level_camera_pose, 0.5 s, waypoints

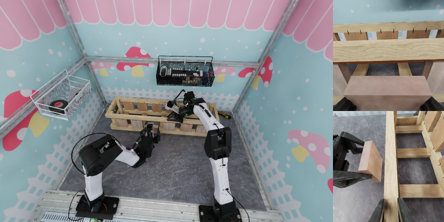R 23 645 563, -82 58 6, 8 1 100, 19. L -85 698 517, 9 10 99, 100 2 -9, 77. Camera 824, 1 72 70, 100 -1 0
R506661391418558506508501600019 L479674379509510599600502491077

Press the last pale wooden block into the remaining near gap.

R506661391418558506508501600000 L479675387508508599600499492036
